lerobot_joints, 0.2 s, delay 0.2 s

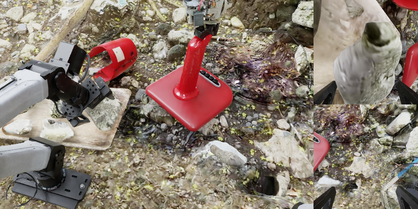R joints -12 76 97 -83 -7 -12, 278 -343 293, 48 2 -88, 1 -100 -1, 95. L joints -4 52 32 -45 14 -57, 206 244 77, 39 -27 -88, 67 -58 47, 95. Camera -262 -64 779, 59 17 -79, 28 -96 0
{"right_j1.pos": -12.2, "right_j2.pos": 76.3, "right_j3.pos": 97.2, "right_j4.pos": -83.1, "right_j5.pos": -6.6, "right_j6.pos": -11.8, "right_grip.pos": 100, "left_j1.pos": -4.2, "left_j2.pos": 52.0, "left_j3.pos": 32.2, "left_j4.pos": -45.3, "left_j5.pos": 14.4, "left_j6.pos": -57.4, "left_grip.pos": 100}

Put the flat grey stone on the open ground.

{"right_j1.pos": -12.2, "right_j2.pos": 76.3, "right_j3.pos": 97.2, "right_j4.pos": -83.1, "right_j5.pos": -6.6, "right_j6.pos": -11.8, "right_grip.pos": 100, "left_j1.pos": -6.3, "left_j2.pos": 54.7, "left_j3.pos": 30.6, "left_j4.pos": -39.7, "left_j5.pos": 12.7, "left_j6.pos": -59.8, "left_grip.pos": 100}
